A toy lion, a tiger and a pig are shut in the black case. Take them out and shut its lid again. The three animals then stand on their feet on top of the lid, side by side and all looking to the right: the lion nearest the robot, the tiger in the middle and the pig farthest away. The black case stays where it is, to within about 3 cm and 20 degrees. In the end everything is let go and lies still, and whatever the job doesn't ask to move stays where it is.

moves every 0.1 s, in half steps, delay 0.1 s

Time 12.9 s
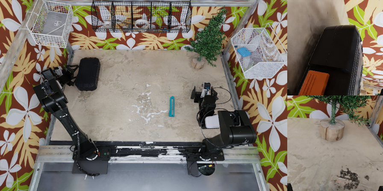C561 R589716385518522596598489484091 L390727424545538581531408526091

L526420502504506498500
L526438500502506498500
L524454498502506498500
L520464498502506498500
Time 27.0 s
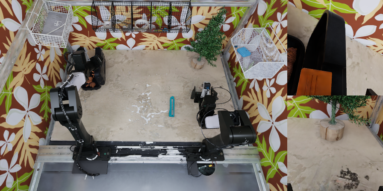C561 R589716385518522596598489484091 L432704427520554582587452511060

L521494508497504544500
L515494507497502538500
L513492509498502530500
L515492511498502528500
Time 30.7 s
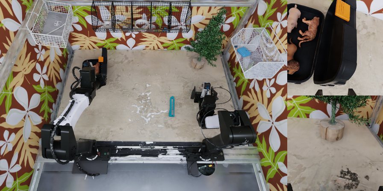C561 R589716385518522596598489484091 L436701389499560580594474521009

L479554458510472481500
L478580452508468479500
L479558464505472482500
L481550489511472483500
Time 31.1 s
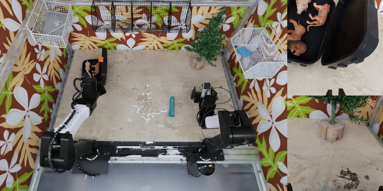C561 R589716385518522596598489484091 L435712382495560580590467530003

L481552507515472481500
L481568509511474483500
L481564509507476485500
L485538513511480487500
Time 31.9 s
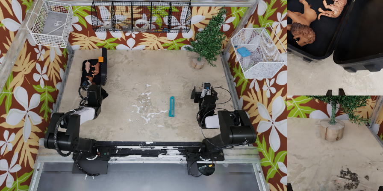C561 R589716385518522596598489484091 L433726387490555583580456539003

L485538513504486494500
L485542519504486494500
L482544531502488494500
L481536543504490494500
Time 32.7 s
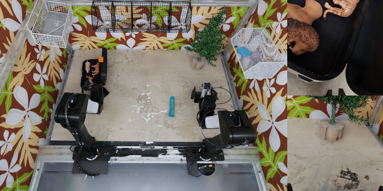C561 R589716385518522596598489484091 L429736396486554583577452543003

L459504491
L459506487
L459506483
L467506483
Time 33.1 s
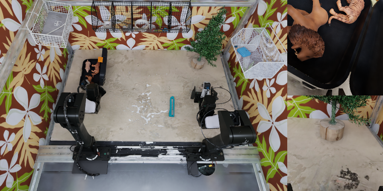C561 R589716385518522596598489484091 L426736397488553584576451542003

L469506484
L469506484
L465506481498494502500
L463506481498494502500
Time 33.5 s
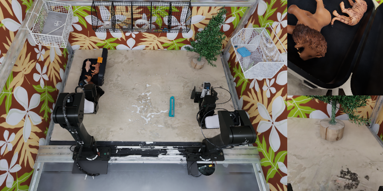C561 R589716385518522596598489484091 L423736396489553584576451541003

L467504481498494502500
L473502484
L479502484
L481502485
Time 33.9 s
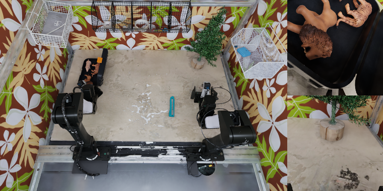C561 R589716385518522596598489484091 L422736396489554584576451542003

L481502485500494502500
L481502485500494502500
L483500487
L492498493
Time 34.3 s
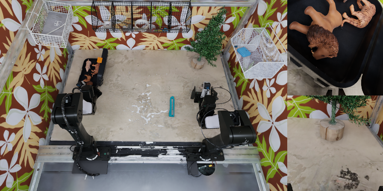C561 R589716385518522596598489484091 L419737394487554583576451543003

hold
hold
L500502498
L502502498
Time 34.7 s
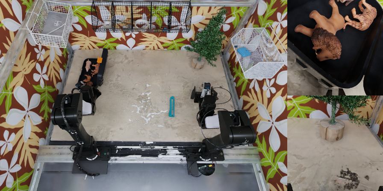C561 R589716385518522596598489484091 L419736394486553583576451544003

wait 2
L501478484
L502454470
L494428469496502502500
L486422473490504503500
L485448485469510508500
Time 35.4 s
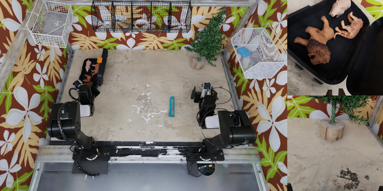C561 R589716385518522596598489484091 L418723391485548586576450541003

L490466497455516511500
L496486504445522514500
L498500496438524517500
L497506490436526519500
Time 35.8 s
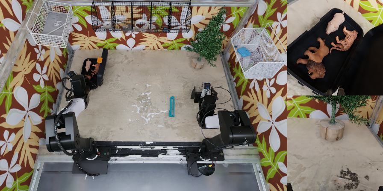C561 R589716385518522596598489484091 L415711395485558580583463542003

L497510490434526519500
L493514489434526519500
L493514487434524519500
L491516485438524517535
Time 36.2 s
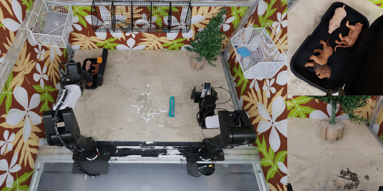C561 R589716385518522596598489484091 L413706399486573567591482538003

L489516485440522518535
L489518485442520518520
L487518485444518518500
L485520489444520520500
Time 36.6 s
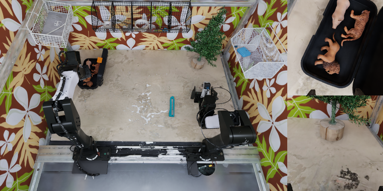C561 R589716385518522596598489484091 L411704401484584552595499531037

L485520491442520520500
L484526495440522521500
L483532493440522521500
L483548493438524521500
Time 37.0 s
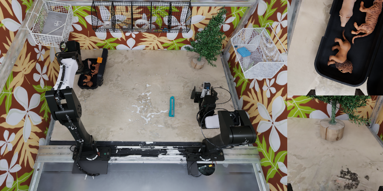C561 R589716385518522596598489484091 L407704406478591536597515521037

L480560496438524521500
L485552487451516516500
L489554483461512511500
L494548479469508508500
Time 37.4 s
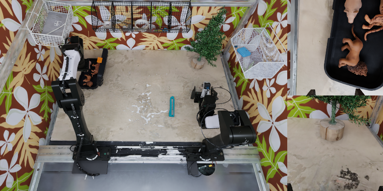C561 R589716385518522596598489484091 L404711408472594519596527508037

L494542494475506506500
L494544498480506504500
L496542496480504502500
L498538494482504503500
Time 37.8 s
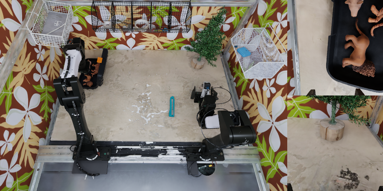C561 R589716385518522596598489484091 L403715409470594514595530503037

L498534496484502503500
L498534496484502503500
L498532496484502503500
L498530496486502501500
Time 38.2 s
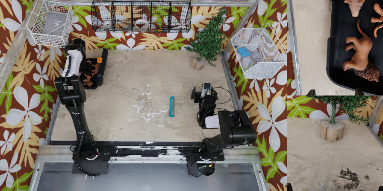C561 R589716385518522596598489484091 L402717410469594512595531501037

L501526490486500501500
L503522488488500499500
L503520488488500499500
L503520488488500499500
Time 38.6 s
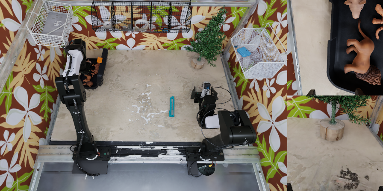C561 R589716385518522596598489484091 L401718411468594512595532500037

L505520490488500499500
L505520490488498499500
L503518490490498499500
L503512490492498499500
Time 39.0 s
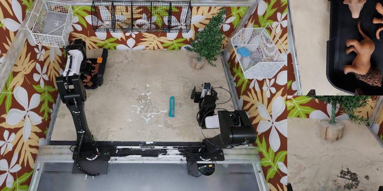C561 R589716385518522596598489484091 L401720411468594509595532499037

L503504492
L502500496
hold
hold
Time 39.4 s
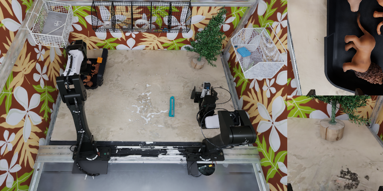C561 R589716385518522596598489484091 L402721409469595507595532498037

hold
hold
L509516509
L519532515500502500500
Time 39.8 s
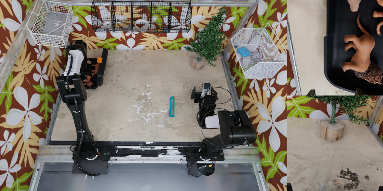C561 R589716385518522596598489484091 L402721409468595507595532499037

L529548520
L532556525500504500500
L524558524
L515554519
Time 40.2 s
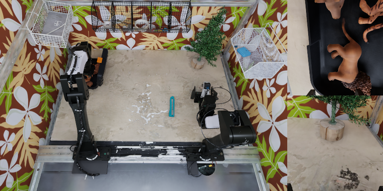C561 R589716385518522596598489484091 L407728412469595506595532496037

L505544510
L496540506
L492536503
L492534503
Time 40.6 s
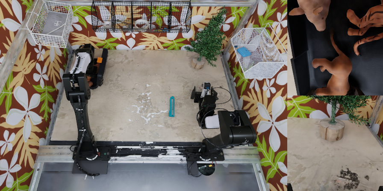C561 R589716385518522596598489484091 L408733414469595507595532496037

L492532501
L492530501
L492528499
L490530499
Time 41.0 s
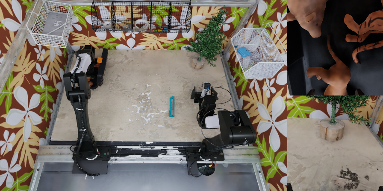C561 R589716385518522596598489484091 L408735415469595507595532496037

L488532497
L488528495
L488522495
L488516495
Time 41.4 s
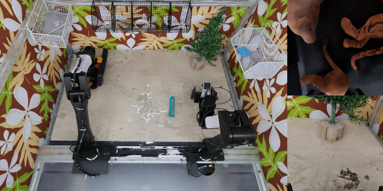C561 R589716385518522596598489484091 L408738415469595507595532496037

L488514495
L488514493
L488514493
L490510493
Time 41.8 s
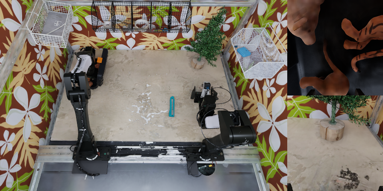C561 R589716385518522596598489484091 L407739415469595507595532497037

L494506498
hold
hold
L502502498498502500474
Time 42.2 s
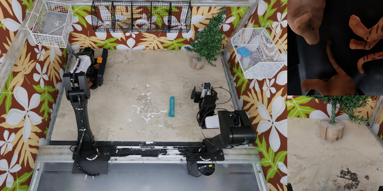C561 R589716385518522596598489484091 L406739414468595507595532497037

L502502498498502500474
L502500498498502500484
L504502498498502498484
L504502498498502498484
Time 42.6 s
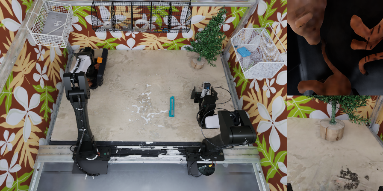C561 R589716385518522596598489484091 L406739415468594507594533496028

L502484498
L502468500
L494442496502500498490
L485420491
L468404473514498499490
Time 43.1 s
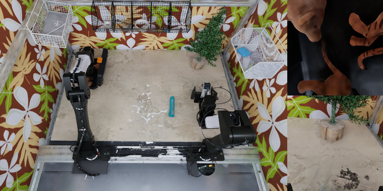C561 R589716385518522596598489484091 L406738414469595505595532494028

L455382460524498498490
L464390469526500500490
L477408490524500502490
L491446507516502501490
